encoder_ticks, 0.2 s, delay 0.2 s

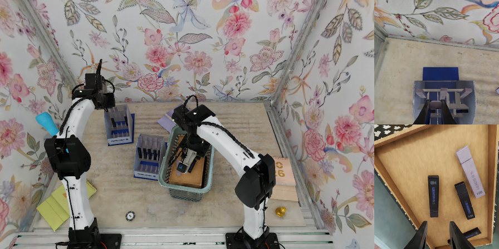R joints 39 108 110 -90 0 -114, 277 -83 191, 3 2 -100, 46 89 3, 28. L joints 2 128 127 -49 -2 -5, 585 333 189, 64 7 -76, 13 -99 2, 13. Camera -123 -61 884, 63 0 -78, 0 -100 -1
2489,3280,3304,1023,2049,749,28,2075,3509,3494,1493,2020,1995,13

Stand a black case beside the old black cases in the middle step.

2496,3281,3301,1007,2055,749,28,2079,3519,3503,1492,2016,1996,6
